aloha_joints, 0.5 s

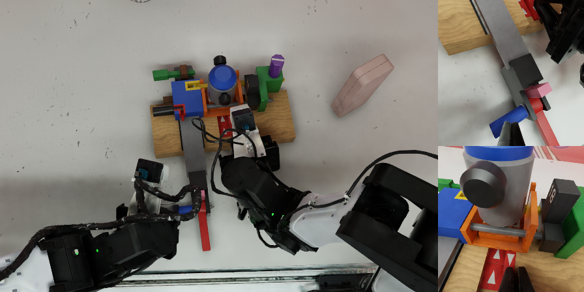R joints 55 102 24 45 39 18, 292 -75 42, 89 17 -41, 22 -97 8, 7. L joints -72 70 24 -4 -21 -51, 144 43 57, 52 -46 -72, -32 -88 34, 0. Camera 0 0 854, 31 -5 -95, -3 -100 4
[-1.265, 1.229, 0.427, -0.067, -0.365, -0.889, 0.00, 0.960, 1.787, 0.420, 0.784, 0.676, 0.313, 0.07]

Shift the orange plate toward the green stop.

[-1.348, 1.280, 0.383, 0.118, -0.532, -1.071, 0.00, 0.962, 1.783, 0.420, 0.864, 0.661, 0.314, 0.06]
